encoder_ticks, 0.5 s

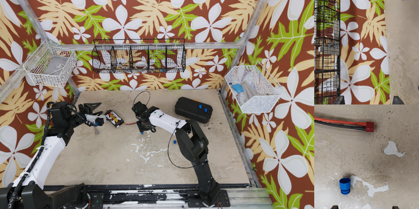R joints 42 120 97 -46 8 17, 376 7 69, 34 13 -93, 40 -91 2, 49. L joints 6 67 52 -8 39 96, 368 229 269, 76 -57 -31, -34 6 -94, 44. Camera -124 -64 874, 65 0 -76, -2 -100 -1
2530,3419,3153,1524,2141,2239,49,2115,2810,2641,1958,2497,3143,44

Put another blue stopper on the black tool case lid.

2567,3433,3099,1623,2151,2252,50,2115,2810,2641,1958,2497,3143,44
